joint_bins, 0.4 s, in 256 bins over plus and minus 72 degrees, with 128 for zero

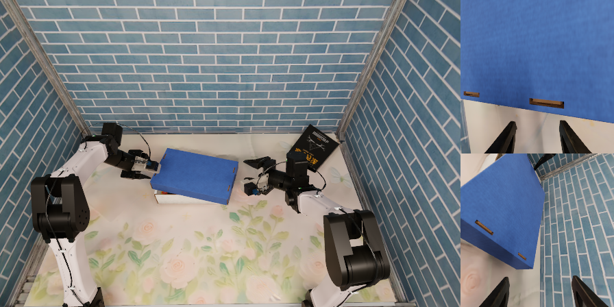R joints 8 94 50 17 -45 -88, 410 -129 166, 53 79 -31, 46 3 89, 62. L joints 1 122 100 -54 31 105, 466 225 92, 22 -52 -83, -91 20 -37, 46. Camera -119 -62 895, 64 -1 -77, -1 -100 0

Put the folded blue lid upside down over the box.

150 132 160 69 167 166 117 128 128 128 128 128 128 128
